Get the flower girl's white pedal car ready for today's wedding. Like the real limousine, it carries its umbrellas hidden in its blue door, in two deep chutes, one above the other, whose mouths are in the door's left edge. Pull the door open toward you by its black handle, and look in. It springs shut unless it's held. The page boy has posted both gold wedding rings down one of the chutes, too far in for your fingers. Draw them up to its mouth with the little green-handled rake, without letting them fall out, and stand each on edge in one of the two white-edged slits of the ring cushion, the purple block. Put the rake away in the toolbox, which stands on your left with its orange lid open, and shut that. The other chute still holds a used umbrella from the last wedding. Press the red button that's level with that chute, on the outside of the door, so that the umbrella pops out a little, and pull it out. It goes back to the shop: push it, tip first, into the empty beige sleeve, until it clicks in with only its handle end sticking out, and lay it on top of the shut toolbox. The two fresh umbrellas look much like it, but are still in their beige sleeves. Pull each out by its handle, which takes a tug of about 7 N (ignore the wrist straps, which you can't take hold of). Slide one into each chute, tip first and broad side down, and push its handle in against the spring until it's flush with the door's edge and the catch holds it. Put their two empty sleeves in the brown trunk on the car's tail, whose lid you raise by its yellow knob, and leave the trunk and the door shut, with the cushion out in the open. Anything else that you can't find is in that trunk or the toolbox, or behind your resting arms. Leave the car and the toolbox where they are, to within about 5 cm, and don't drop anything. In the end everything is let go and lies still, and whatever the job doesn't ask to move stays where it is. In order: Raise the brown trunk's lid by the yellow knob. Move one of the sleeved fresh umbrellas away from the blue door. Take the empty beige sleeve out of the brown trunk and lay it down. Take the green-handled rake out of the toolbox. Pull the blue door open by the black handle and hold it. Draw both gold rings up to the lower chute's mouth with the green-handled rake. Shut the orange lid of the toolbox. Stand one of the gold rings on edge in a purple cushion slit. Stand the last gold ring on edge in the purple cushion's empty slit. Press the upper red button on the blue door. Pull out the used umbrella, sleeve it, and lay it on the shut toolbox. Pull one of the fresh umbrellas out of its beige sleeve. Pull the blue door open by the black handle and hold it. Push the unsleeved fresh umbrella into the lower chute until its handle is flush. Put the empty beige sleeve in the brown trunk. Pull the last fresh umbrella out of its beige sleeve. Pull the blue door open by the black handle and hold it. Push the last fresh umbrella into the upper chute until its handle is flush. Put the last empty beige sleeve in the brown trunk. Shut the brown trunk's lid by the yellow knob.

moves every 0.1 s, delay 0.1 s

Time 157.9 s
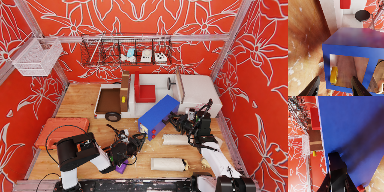C550 R535673356426528561520596480022 L502697340569518570513402512052

L500502500
hold
L500502500
L500502500
L500502500
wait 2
